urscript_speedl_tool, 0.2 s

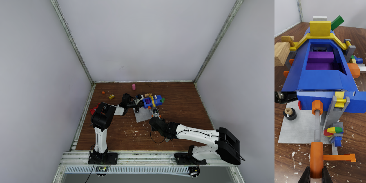R 121 794 364, -13 70 70, 97 -6 24, 20. L 51 799 529, 94 22 24, 25 0 -97, 12. Camera 910, -1 77 64, 100 2 0

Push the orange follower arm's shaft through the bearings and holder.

speedl(in_tool([0.031, -0.002, 0.027, -0.01, -0.02, 0.01]), a=5) # right
rq_move(237) # right
speedl(in_tool([0.000, 0.000, 0.000, 0.00, 0.00, 0.00]), a=5) # left
rq_move(255) # left
